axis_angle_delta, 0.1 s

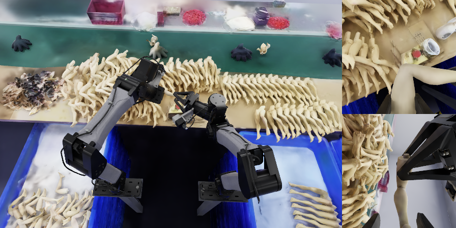R 321 -13 243, 50 86 -4, -2 6 100, 43. L 327 65 249, 48 -29 -83, -38 -92 10, 23. Camera -192 -5 951, 52 1 -85, 4 -100 1

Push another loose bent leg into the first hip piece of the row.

right position: 0.3 0.2 0.7; rotation: 0.27 -0.94 -0.23 1.2; gripper: 4.4
left position: 0.0 0.4 0.0; rotation: 0.71 -0.11 0.70 1.1; gripper: 0.0
